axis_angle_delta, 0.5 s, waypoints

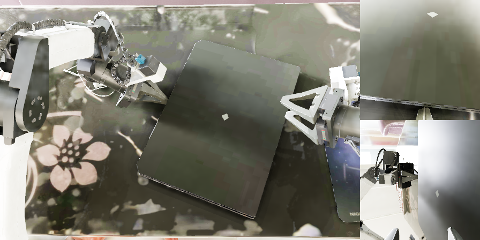R 306 -200 112, 48 80 -37, -13 -36 -92, 47. L 385 49 12, -23 -85 -47, -97 26 2, 0. Camera -13 -15 691, 45 3 -89, 1 -100 -3

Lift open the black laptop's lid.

right position: 0.0 -0.5 -0.9; rotation: -0.21 0.80 -0.56 1.9; gripper: 4.7
left position: -0.1 -0.1 0.0; rotation: 0.91 -0.30 -0.30 1.6
